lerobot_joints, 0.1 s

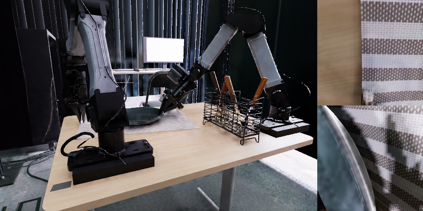R joints 43 115 59 4 -31 62, 274 59 32, 4 74 -67, -13 -66 -74, 7. L joints 11 111 69 -48 0 20, 333 379 20, 1 0 -100, -15 -99 0, 9. Camera -423 365 249, 89 -38 -24, -39 -92 0
{"right_j1.pos": 42.5, "right_j2.pos": 114.7, "right_j3.pos": 58.6, "right_j4.pos": 4.0, "right_j5.pos": -31.1, "right_j6.pos": 61.6, "right_grip.pos": 7, "left_j1.pos": 11.4, "left_j2.pos": 110.7, "left_j3.pos": 69.4, "left_j4.pos": -48.2, "left_j5.pos": -0.1, "left_j6.pos": 19.8, "left_grip.pos": 9}

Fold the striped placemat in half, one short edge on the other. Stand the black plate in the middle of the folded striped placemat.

{"right_j1.pos": 42.5, "right_j2.pos": 111.7, "right_j3.pos": 58.8, "right_j4.pos": 5.0, "right_j5.pos": -31.9, "right_j6.pos": 61.6, "right_grip.pos": 0, "left_j1.pos": 11.4, "left_j2.pos": 110.1, "left_j3.pos": 69.9, "left_j4.pos": -49.2, "left_j5.pos": -0.2, "left_j6.pos": 19.9, "left_grip.pos": 0}
